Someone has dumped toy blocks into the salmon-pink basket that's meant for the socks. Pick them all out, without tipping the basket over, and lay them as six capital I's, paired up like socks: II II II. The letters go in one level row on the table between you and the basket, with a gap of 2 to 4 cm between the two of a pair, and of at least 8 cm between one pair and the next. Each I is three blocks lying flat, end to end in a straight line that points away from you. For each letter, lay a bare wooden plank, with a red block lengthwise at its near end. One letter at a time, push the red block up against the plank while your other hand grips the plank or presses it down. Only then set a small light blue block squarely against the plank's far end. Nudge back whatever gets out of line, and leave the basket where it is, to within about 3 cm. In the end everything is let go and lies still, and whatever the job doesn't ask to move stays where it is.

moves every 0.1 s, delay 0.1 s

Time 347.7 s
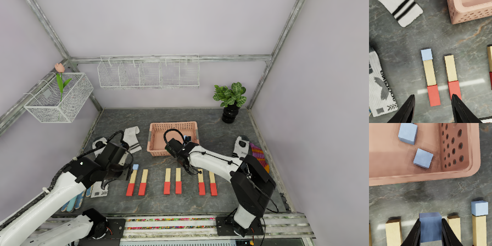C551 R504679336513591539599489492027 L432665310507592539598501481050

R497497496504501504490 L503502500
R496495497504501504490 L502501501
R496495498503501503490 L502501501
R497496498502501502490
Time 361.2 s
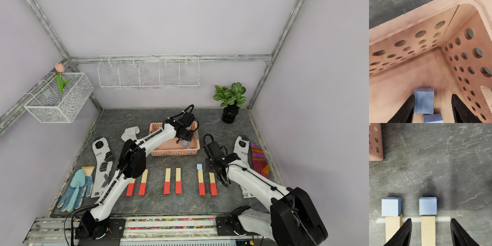C551 R534683331501592539600500497052 L503690376523588542592494461050

R496499504501498502500 L495512497497500502500
R496499504501498502500 L495512496497500502500
R497499504501498502500 L495512496497500502500
R497499504501498502500 L496511496497500502500
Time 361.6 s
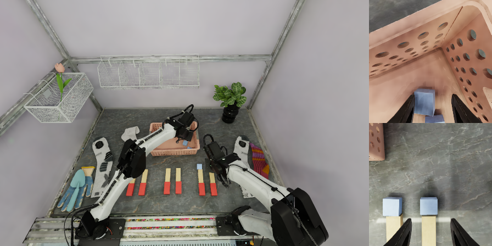C551 R534682331500592539600501497052 L503690376523588542592495461050

R497499504501498502500 L496511495496500502500
R497499504 L498510493496500501500
R497499504 L500508493496501501500
R497499503 L501500494
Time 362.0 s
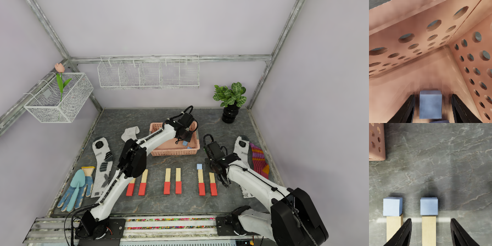C551 R534682331500592539600501498052 L502693377521589541592496462050

R498500502 L501498495
R498500501 L501498495
L501498495
L501498495
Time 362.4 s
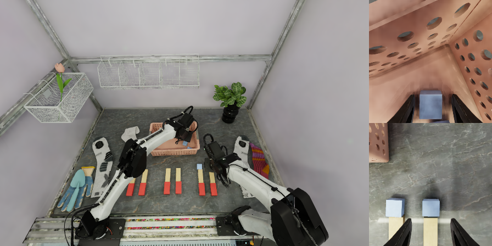C551 R533682332498592540600502499052 L502694377521589541592496462050

L501498495
L501498495
L501498495
L501498496
L501498498
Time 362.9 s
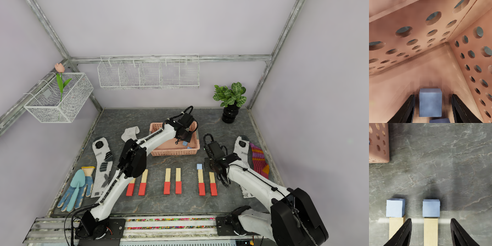C551 R533682332498592540600503499052 L501694376521589540592496462050

L501498498
L501498498
L501498498
L501498498
L501498498
L501498498
L501498498
L501498498
L501498498
L501498498500500500460
L501498499500500500460
L502498499500500499469
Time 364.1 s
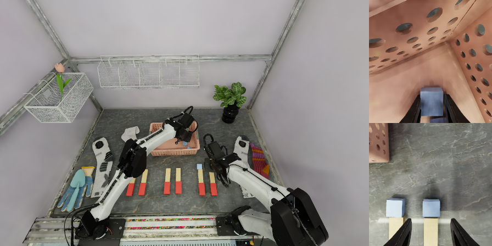C551 R533682332498592540600503499052 L501694376520590539592496462031

L502498500500500499476
L502498499500500499476
L502498499500500499476
L502488498
L501477496
L499466494
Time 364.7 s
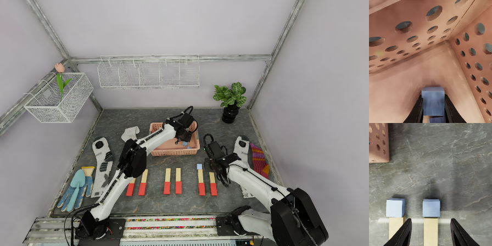C551 R533682332498592540600503499052 L501693375520590538592496461026

L498454494502499499490
L495444491504497498490
L492434488505495497490
L490430488506494496490
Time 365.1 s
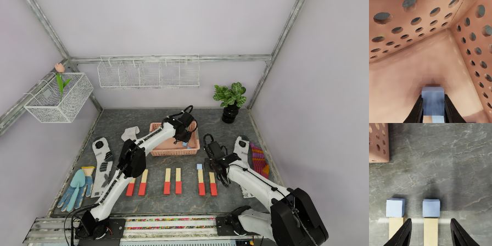C551 R533682332498592540600503499052 L498690371517593533592496462026

L487431485507492497490
L483438481506491498490
L481447477504490500490
L478451474505489500490
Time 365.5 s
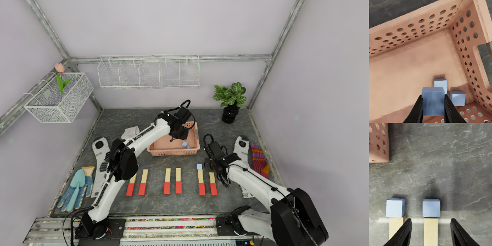C551 R533682332498592540600503499052 L494675366516592535594496467026

L476453473505489499490
L473454472506489499490
R499493502 L474454474507488498490
R497486505499501500500 L473457475508488498490
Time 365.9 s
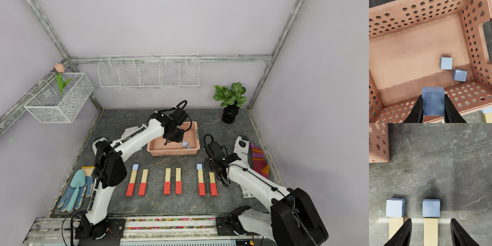C551 R533682332498592540600503499052 L487667356511593534597498475026

R495480506 L472461474507488499490
R489473515499503501500 L470468472507488499490
R486471519499505501500 L469473472507488499490
R484472521498506501500 L468478472507489499490
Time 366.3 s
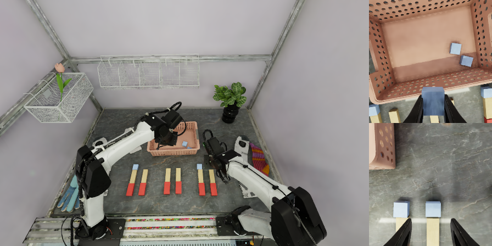C551 R531677335498592540600503498052 L479661346506594535599499484026

R482473522497506500500 L472487476508489498490
R481473524497507500500 L474496478509490498490
R481475524496508499500 L477502482510491497490
R480477524496508499500 L483508488511492496490
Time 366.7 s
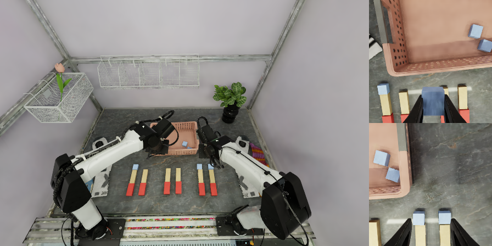C551 R524669344498592538600505493052 L468663335500594534600502493026

R480479524496509498500 L489512494512494495490
R481482523497509498500 L493513499512495495490
R479485523497510498500 L497512502512496494490
R477488523496510497500 L499510504512497493490
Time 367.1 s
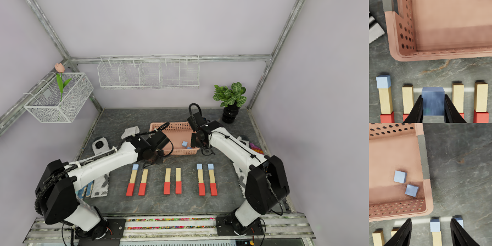C551 R516663355499593536599506487052 L462674328498594534600504497026

R477489523496510497500 L500506505512497493490
R476498522496510497500 L501504506512498494490
R477506520496511497500 L502503506512498494490
R480510517497510497500 L502501507511498495490
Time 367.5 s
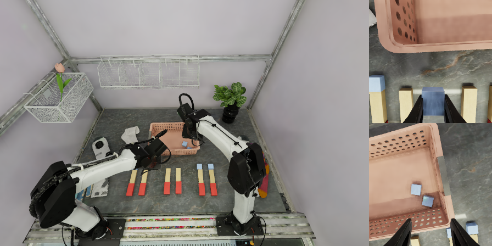C551 R507660364501594534598506479052 L460682326498594535600502498026

R485516513497508496500 L503497508510498496490
R491517508498507496500 L505492511509498496490
R494516506499505497500 L505491511508498497490
R495514506500504497500 L503493509507498498490
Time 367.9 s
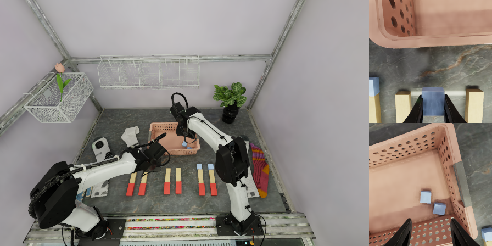C551 R501666370504595531596505473052 L460685325500593537600501498026

R495511506501503498500 L502494507506498499490
R496509505502502498500 L501494507506498499490
R496507505502502498500 L501494506506498499490
R497508504502502498500 L501494507506498499490
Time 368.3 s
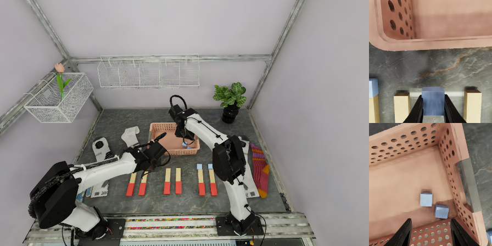C551 R500670370505596529596504471052 L460685326500593538600500498026

R498511503501502498500 L501494506506498499490
R499513503501501497500 L501494506506498499490
R500513502500501497500 L500494506506499500490
R500511501500501497500 L500494506506499500490
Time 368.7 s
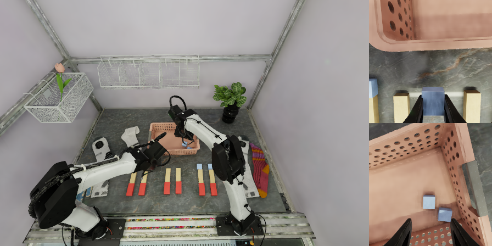C551 R499672371505595530595505470052 L460685326501593538600500498026

R501508500500501497500 L500494506506499500490
R501506499500501497500 L500494506506499500490
R501505499500501497500 L500494506506499500490
R502505499500501497500 L501494505505499499490
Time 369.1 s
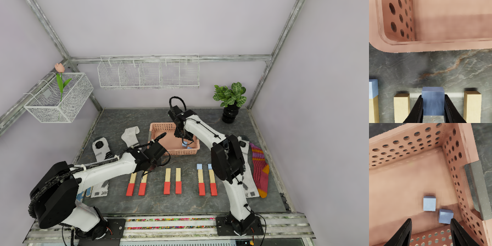C551 R499673372505595530595505470052 L460685326500592539600500498026

R501505499500501497500 L501494504504499499490
R502505499500501497500 L501494503503499499490
R502505499500501497500 L501494502
R502505499500501497500 L501495501
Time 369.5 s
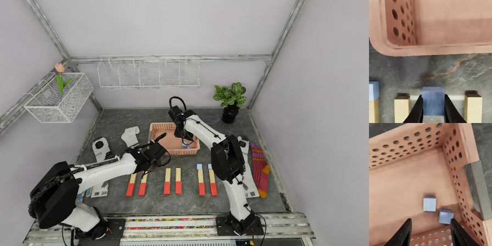C551 R498673372505595530595505470052 L460685327499591541600501499026

R502504499500501497500 L501495501
R501504499500501497500 L501495501
R502504499500501497500 L501495501
R502504499500501497500 L501495501
R501504499500501497500 L501495501
R502504499500501497500 L501495501
R502504499500501497500 L501496500
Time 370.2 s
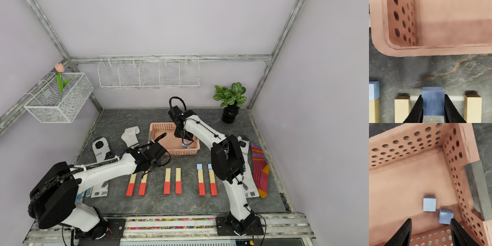C551 R498673372505595530595505470052 L460685327499591542600501499026

R502504499500501497500 L501498500
R502504499500501497500
R502504499500501497500
R501504499500501497500
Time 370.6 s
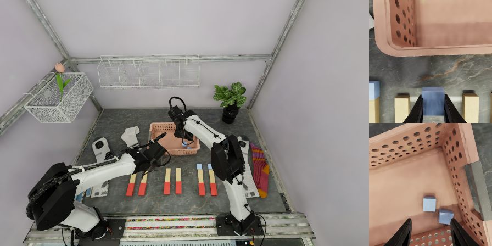C551 R499673372505595531595504470052 L460684327500590543600500499026

R501504498
R501503498
R501501499
hold
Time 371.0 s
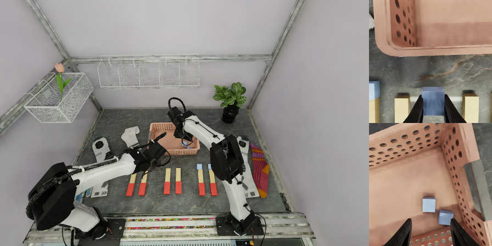C551 R499674372507595531595503470052 L460684327500590543600500499026

hold
R500510499496500500500 L491505503
R499519498492501501500 L481509506
R498528498490501502500 L472513509
R496527499490501504500 L470512512
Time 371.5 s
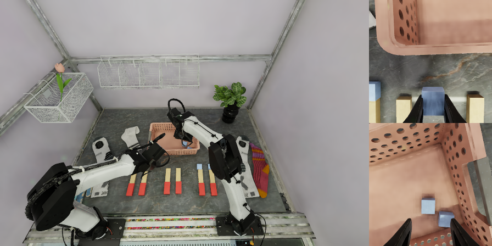C551 R499677371508595529595501470052 L459685327500590543600501499026

R496520499492501505500 L477509512
R497514502495501505500 L486509508500503498490
R498511504498501505500 L493508505500503498490
R498510506500501504500 L495508503500503498490
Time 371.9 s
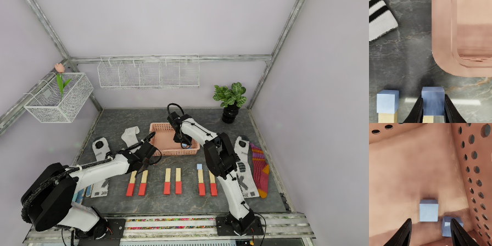C551 R497687370508598520595499470052 L449690330497590543600502502026

R499511505500501503500 L496507502500502498490
R500509503499501503500 L497505502
R500509503 L499506500
R500509503 L500507499499502498490
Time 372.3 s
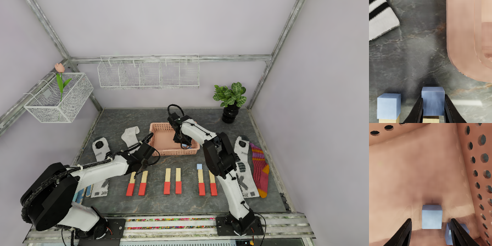C551 R497689371506598521595500470052 L447692330497590543600502501026

R500510504 L500509497
R500511504 L500509497
R501509503 L501507498
R501505502 L502506498
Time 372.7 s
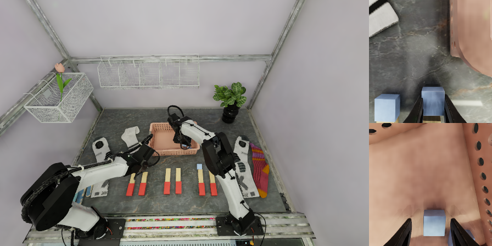C551 R496691372506598521595501469052 L447693330498590544600502501026

R501502502 L502504499
R501501501 L502504499
R502501501 L501504499
R502501501 L501504498
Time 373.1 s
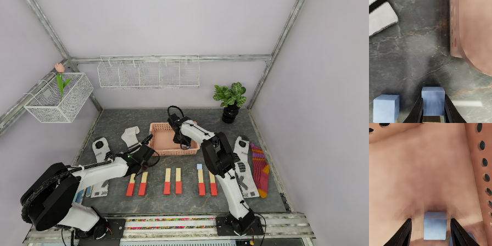C551 R496692372506598521595501469052 L447694330498590544600502501026

R502501501 L501504498
R502501501 L501504498
R501501501 L501504498
R501501501 L501504498
L501504498
L500503499
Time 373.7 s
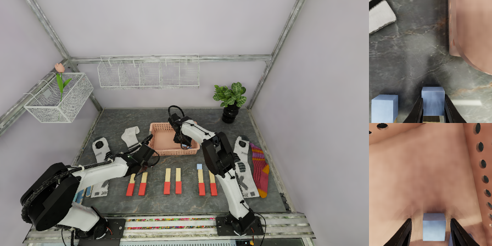C551 R497692372506598521595501469052 L447694329499590543600501500026

L499503500
L499503500
L499503500
L498503500
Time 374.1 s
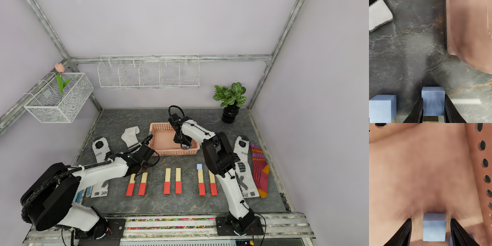C551 R497692372505598520595502469052 L448694329500590543600500499026

L498503500
L498503500
L498503500
L498503500
L498502500
L499502500
L499502500
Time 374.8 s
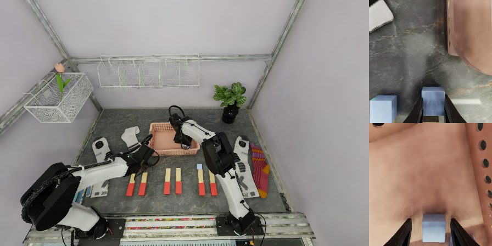C551 R497693372504598519595502468052 L447694329500590543600500500026

L499502499
L499502499
L499502499
L499502499
R501500499500500499460 L500502499500500500521
R501500499500500499460 L500502499500500500521
R500500500500500500466 L500502500500500500518
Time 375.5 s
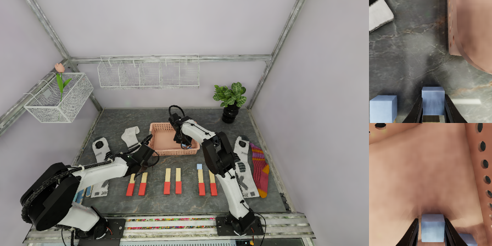C551 R497692372504598520595502468030 L447694329500590543600500500036

R500500500500500500476
R500500500500500500476
R500500500500500500476
R500489500 L501492500
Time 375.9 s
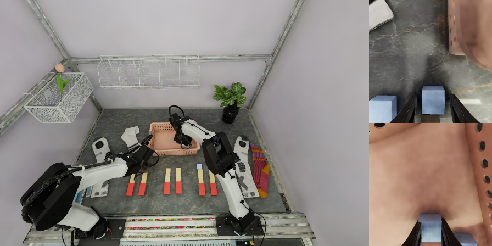C551 R497692372504598519595502468026 L447694329500590543600500500045

R499478499 L502483500
R498466497 L502475500
R499460494 L504466501
R501456487501498499490 L504463500
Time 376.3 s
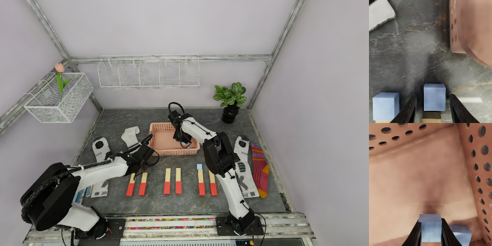C551 R496688373504598520595503468026 L447694329499591541600501500045

R503451482502497499490 L503466498
R503447479503495499490 L501470496
R501440476506493500490 L500474495499500500505
R501438474508491500490 L499475494499500500505
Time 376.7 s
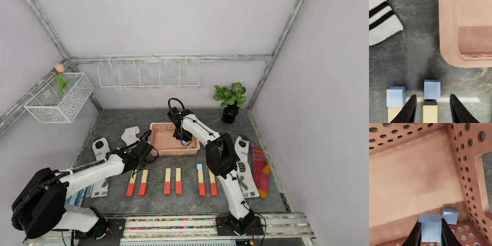C551 R497678369505598518595501470026 L447685329499591542600501500046

R502440472508490500490 L499475494
R504458478506492499490 L500479495
R507466475506491498490 L501491498
R510471470507490497490 L502502501
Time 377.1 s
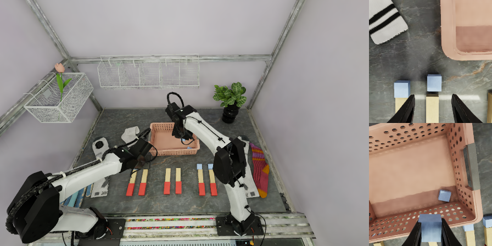C551 R496663364501597525597505477026 L446681328499591541600502500050

R510467463508488497490 L502511502
R504466475509490500490 L503510502
R504479476511490501490 L503507501
R507499473511490501490 L503500503
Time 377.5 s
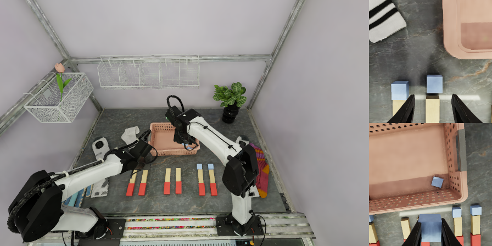C551 R498656353501596528599503487026 L446684328499591541600501499050

R508509470510490499490 L503497502
R501513480510492502490 L502498501
R495516492512494505490 L501498500
R495523496511496504490 L501498500
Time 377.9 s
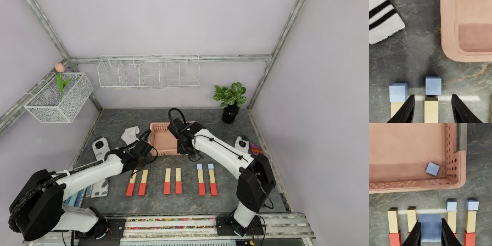C551 R501663342501595530600501496026 L447684328499591541600501499050

R496525496510497504490
R494519498510498505490
R495513499510499506490
R495501502509500506490
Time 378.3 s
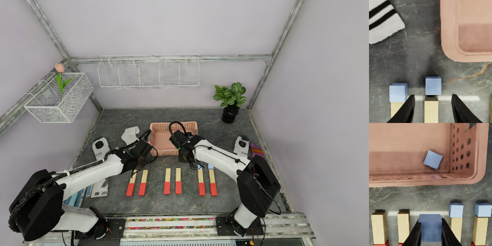C551 R502674338501595531600500498026 L447684328499591541600501499050

R495499502509500505490
R496499502508500505490
R499502498507500504490
R500501498506500503490
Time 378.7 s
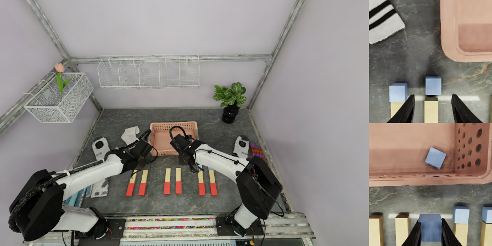C551 R502679337498594534600502499026 L447684328500591541600501499050

R498499499506500503490
R497496500506501503490
R498497501505501503490
R499498501504501501490
